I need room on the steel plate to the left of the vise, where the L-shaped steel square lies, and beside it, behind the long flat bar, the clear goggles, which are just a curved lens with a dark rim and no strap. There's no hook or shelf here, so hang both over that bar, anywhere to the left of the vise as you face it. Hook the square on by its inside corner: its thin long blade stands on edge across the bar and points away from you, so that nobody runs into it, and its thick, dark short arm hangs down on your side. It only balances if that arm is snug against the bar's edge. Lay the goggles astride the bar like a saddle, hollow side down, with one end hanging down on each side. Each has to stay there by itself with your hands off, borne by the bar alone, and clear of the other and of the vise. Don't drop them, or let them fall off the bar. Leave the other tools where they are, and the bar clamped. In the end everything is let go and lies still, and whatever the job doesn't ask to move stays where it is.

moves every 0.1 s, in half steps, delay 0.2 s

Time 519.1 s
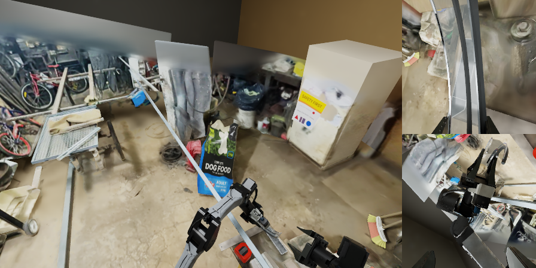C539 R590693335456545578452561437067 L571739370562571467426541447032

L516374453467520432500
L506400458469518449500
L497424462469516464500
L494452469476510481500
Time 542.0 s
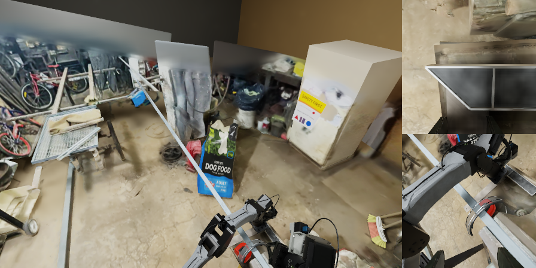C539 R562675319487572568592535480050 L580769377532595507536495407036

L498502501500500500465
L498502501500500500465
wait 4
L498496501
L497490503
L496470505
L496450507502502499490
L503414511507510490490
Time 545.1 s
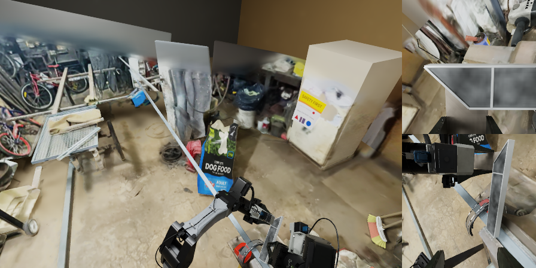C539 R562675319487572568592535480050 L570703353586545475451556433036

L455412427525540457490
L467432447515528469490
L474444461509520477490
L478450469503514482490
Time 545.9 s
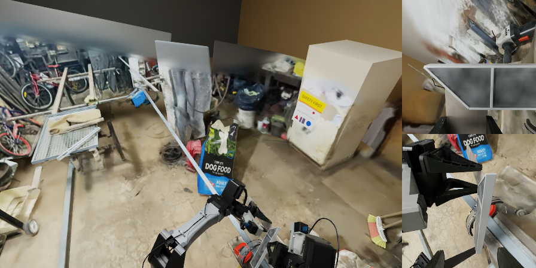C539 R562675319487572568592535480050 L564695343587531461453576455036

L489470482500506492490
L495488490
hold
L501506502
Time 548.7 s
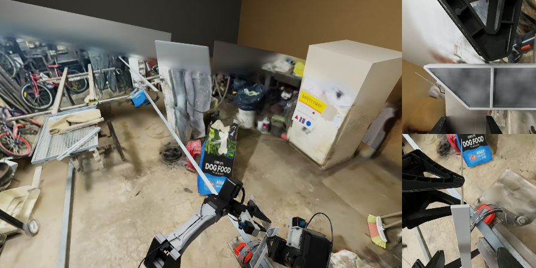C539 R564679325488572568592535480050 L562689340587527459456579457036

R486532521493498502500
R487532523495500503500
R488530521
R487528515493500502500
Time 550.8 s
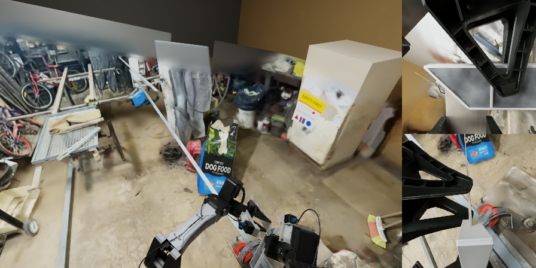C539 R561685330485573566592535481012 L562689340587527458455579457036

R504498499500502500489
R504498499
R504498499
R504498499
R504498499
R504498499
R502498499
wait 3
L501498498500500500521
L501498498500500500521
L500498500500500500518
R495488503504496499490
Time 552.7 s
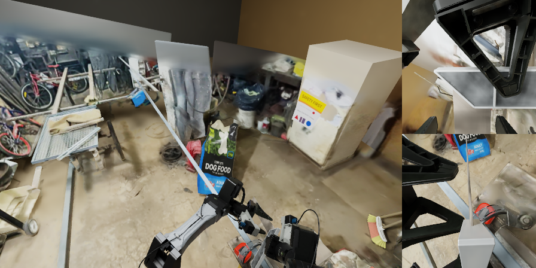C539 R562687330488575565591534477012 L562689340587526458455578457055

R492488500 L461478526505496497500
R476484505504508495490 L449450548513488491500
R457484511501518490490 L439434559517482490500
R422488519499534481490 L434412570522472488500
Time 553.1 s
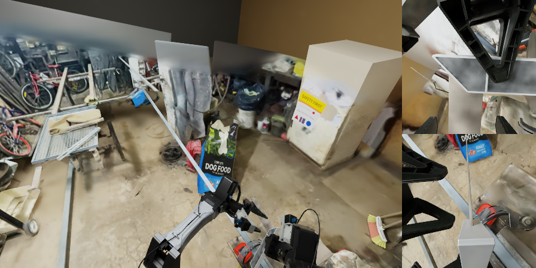C539 R562686330487575565591534479012 L557689343587528460454575452055

R404490524501550475490 L434398577529466487500
R410502532504566470490 L432394578526462491500
R428518540508578465490 L432398584523456494500
R462550552509586461490 L435412581518454497500
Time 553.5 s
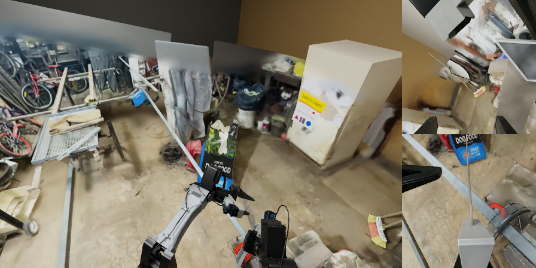C539 R543685334498576565592526472012 L546678356594526477466581452055

R483574553510588457490 L437418580513456498500
R507582548516586453490 L453434563511464499500
R521574542521584448490 L465448548509472498500
R539568530525580443490 L482478532504482501500
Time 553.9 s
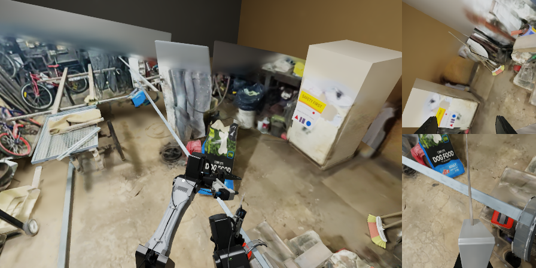C539 R527694343529572563584512447012 L535663369597524501479586454055

R550564521528576439490 L491490523501488502500
R562560503528568439490 L497494516502492501500
R566554494528562437490 L500498515502492501500
R559530484524548445490 L500500515499494502500
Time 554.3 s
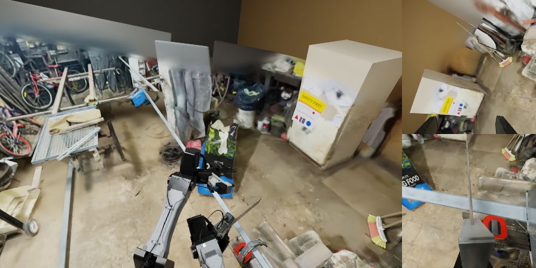C539 R527711350563559551564498423012 L532659372597524509483587454055

R546514484524538453490 L499502512499494502500
R533488487521526462490 L499502510
R523476492521518471490 L500502508
R516472494515512475490 L500502506
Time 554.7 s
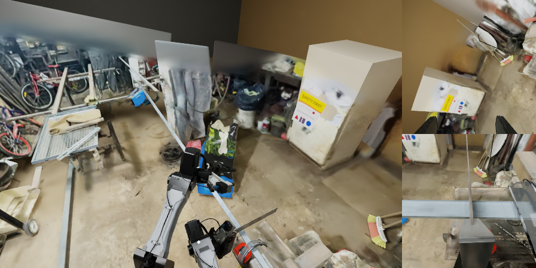C539 R533722349581544538546491412012 L532659373597524510483587454055

R514476494511508476490 L501500504
R514484494507508475490
R515488492505508476490
R513490489502506478490
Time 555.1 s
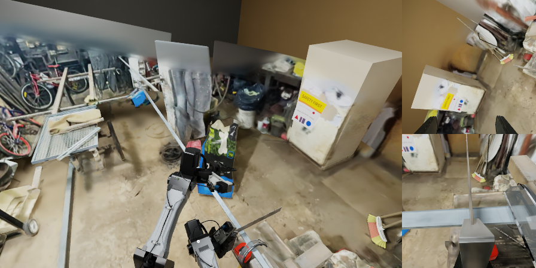C539 R533720350584539538543496410012 L532659373596524512484587454055

R510494495503504482490
R507496496500504485490
R504486495501502490490
R500484500504502493490
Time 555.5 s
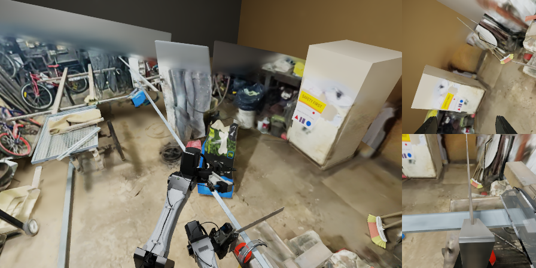C539 R535721349587534536541493409012 L532659374596524512484587454055

R498488501
R497492503
R496498501
R496502501
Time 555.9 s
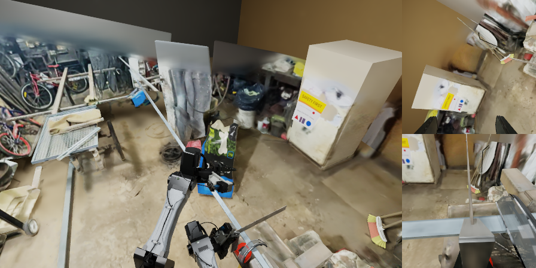C539 R535719348589530535539493408012 L532659374596524512484587454055

R496502501
R498502501
hold
hold
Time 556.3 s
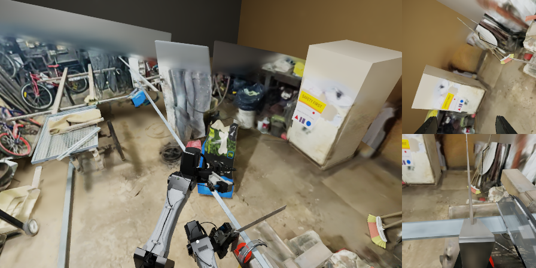C539 R535719349588530536539493408012 L532659374596524512484587454055

hold
R504504501
R510506503
R513510504
R520510502
R523498500
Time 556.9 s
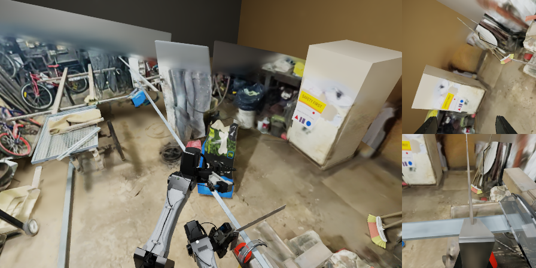C539 R535721350588530537540495408012 L532659374596524512484587454055

R525488499
R529480500
R530476496
R534468497
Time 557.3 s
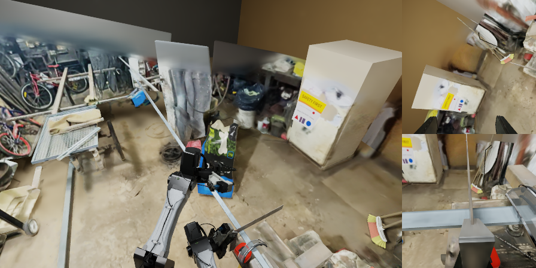C539 R534724351588530537541493409012 L532659374596524512484587454055

R534462497
R530458496
R533454495
R534456497
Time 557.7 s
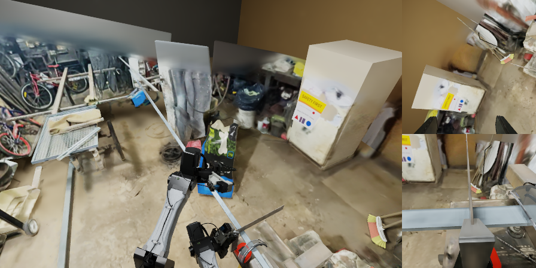C539 R536727352588530536541491409012 L532659374596524512484587454055

R530456496
R532458497
R538458497
R538458497503504503490
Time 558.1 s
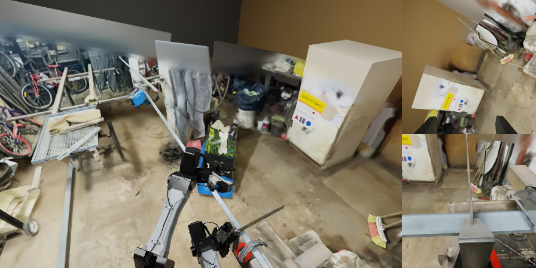C539 R537726353588530537541490409012 L532659374596524512484587454055

R500500500500500500490
hold
hold
R510496501
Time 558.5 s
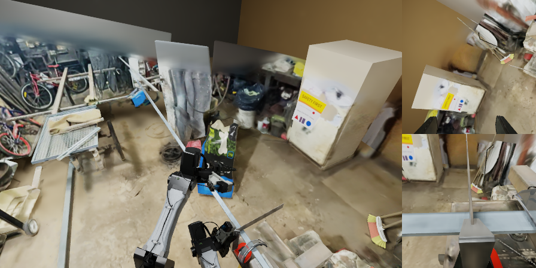C539 R537726353588530538542490410012 L532659374596524512484587454055

R510502501
R510508501
R508510500
R508516500
R509522498
R507524496498502499490
R510526495
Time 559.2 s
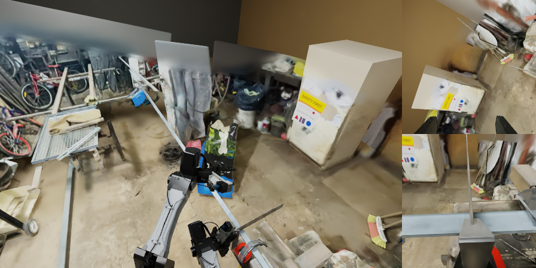C539 R537726354587530538542493410012 L532659374596524512484587454055

R509532496
R510532495
R510538495496504501490
R512544495495504503490
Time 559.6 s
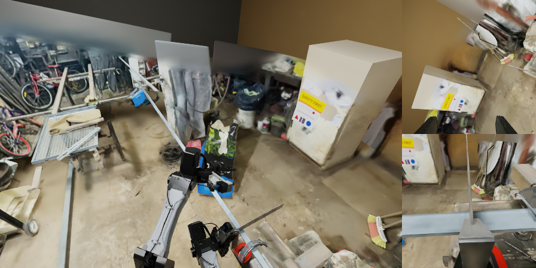C539 R537727354588529539542494409012 L532659374596524512484587454055

R509544498495502503490
R508548500494502505490
R511556499491502504490
R510556501491502504490
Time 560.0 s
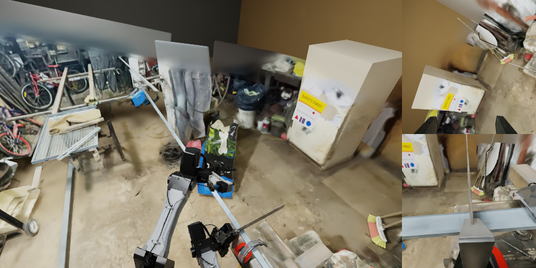C539 R537727353588527538540496409012 L532659374596524512484587454055

R500500500500500500490
R500500500500500500490
hold
R504504499
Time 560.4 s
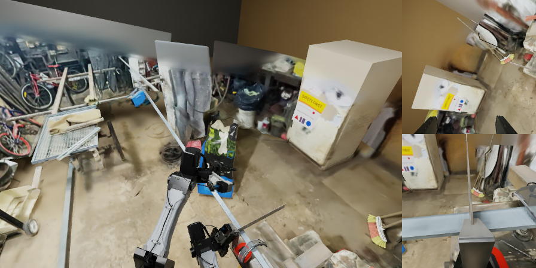C539 R537727354589526537539497408012 L532659374596524512484587454055

R504504499
R504504499
R504504499498500501521
R502504501499500502521
R500504500499500502516
R499506502
R499508502
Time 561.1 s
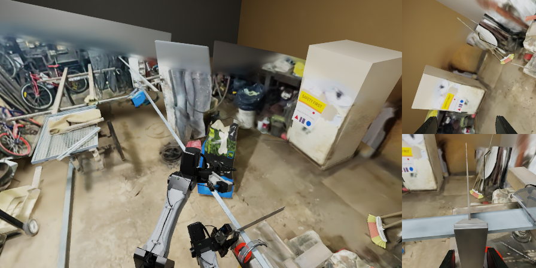C539 R537726353590525537539497408031 L532659374596524512484587454055

R499510502
R499510502
R499510502
R496510499
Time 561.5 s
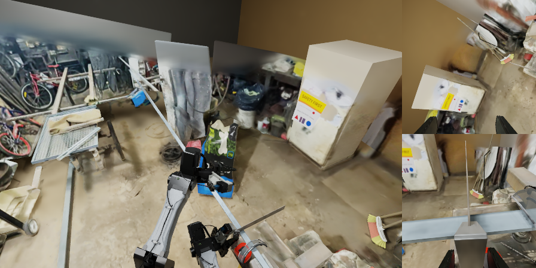C539 R537726353590525537539497408032 L532659374596524512484587454055

R490508497
R476502491
R462500487
R465504492
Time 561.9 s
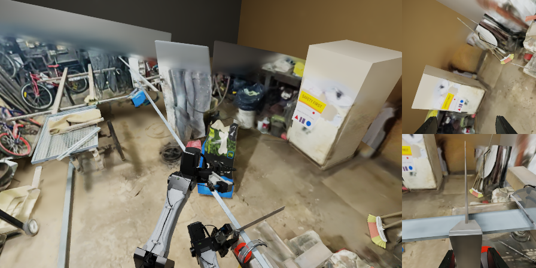C539 R537726353590526536538496408032 L532659374596524512484587454055

R456504494510498503500
R457502492508498502500
R460500493508498502500
R464502494508498500500
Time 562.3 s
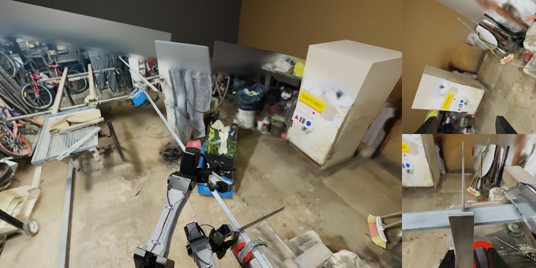C539 R534725351590527535538494408032 L532659374596524512484587454055

R466502494506498500500
R472504496
R472502496
R473502494
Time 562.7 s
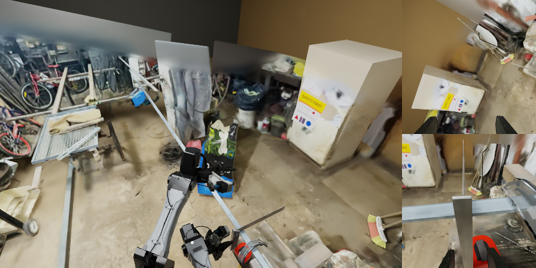C539 R531725349589527536538496408032 L532659374596524512484587454055

R471502494
R474502497
R480502498
R484504499
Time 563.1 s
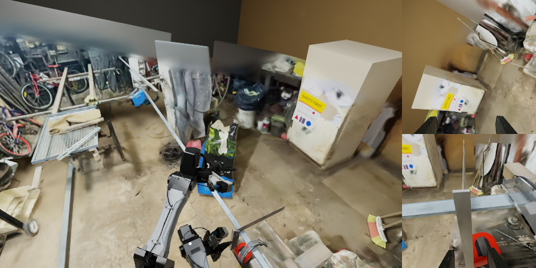C539 R529725348589527537539498408032 L532659374596524512484587454055

R485504500
R485504500
R485504500
R488502499
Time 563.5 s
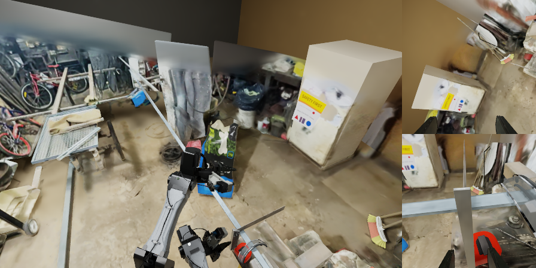C539 R528725348589527537539499408032 L532659374596524512484587454055

R492498500
R496496501
hold
hold
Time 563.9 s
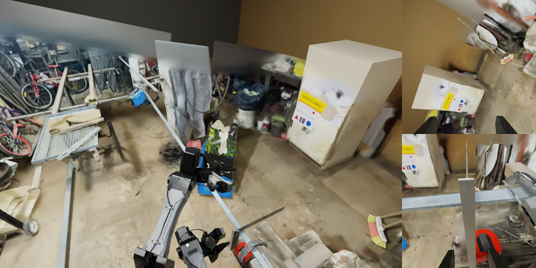C539 R526725348589526538540497408032 L532659374596524512484587454055

hold
hold
hold
hold
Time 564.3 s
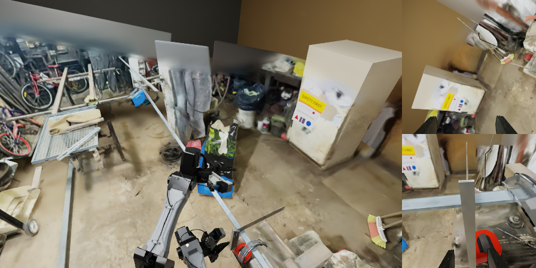C539 R526725348589525538540498408032 L532659374596524512484587454055

hold
hold
hold
hold
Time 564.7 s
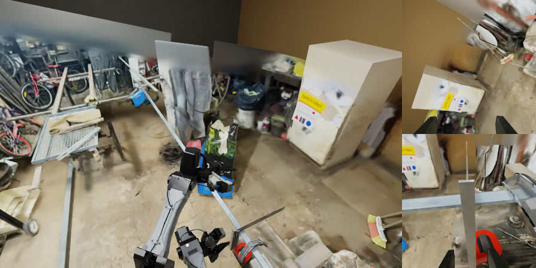C539 R526725348589525538540498408032 L532659374596524512484587454055

hold
hold
hold
hold
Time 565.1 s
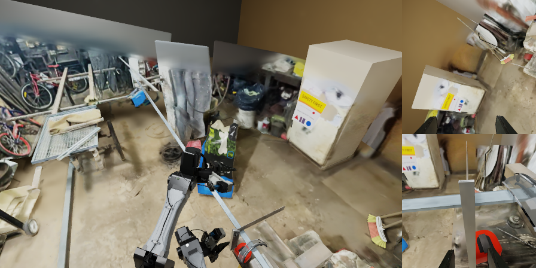C539 R526725348589525538540498408032 L532659374596524512484587454055

done
